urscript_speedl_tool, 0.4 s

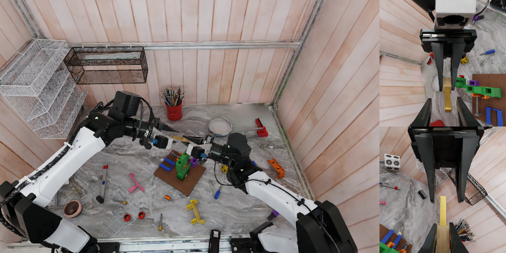R -17 579 412, -90 0 43, 31 -70 65, 14. L -59 548 407, 86 50 13, -31 69 -65, 31. Camera 858, 0 77 63, 100 1 0

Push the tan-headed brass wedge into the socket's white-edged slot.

speedl(in_tool([0.000, 0.000, 0.000, 0.00, 0.00, 0.00]), a=5) # right
rq_move(255) # right
speedl(in_tool([0.003, 0.011, 0.019, -0.01, 0.01, 0.01]), a=5) # left
rq_move(184) # left
